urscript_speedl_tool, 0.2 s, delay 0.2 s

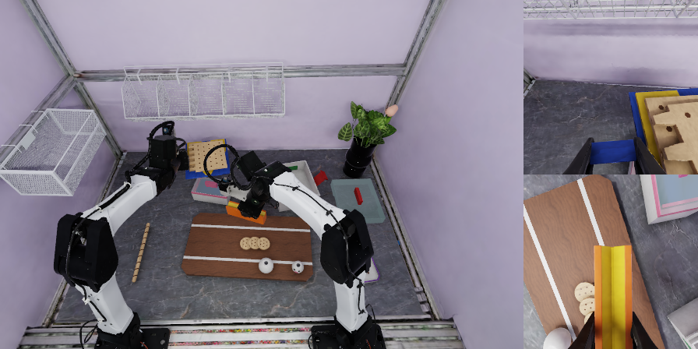R -55 740 460, -35 93 14, 37 0 93, 29. L -302 674 653, -11 49 87, 99 4 11, 35. Camera 881, -1 77 64, 100 1 0

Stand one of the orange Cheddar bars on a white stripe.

speedl(in_tool([0.099, -0.021, 0.111, 0.17, 0.03, -0.29]), a=5) # right
rq_move(255) # right
speedl(in_tool([0.000, 0.000, 0.000, 0.00, 0.00, 0.00]), a=5) # left
rq_move(255) # left
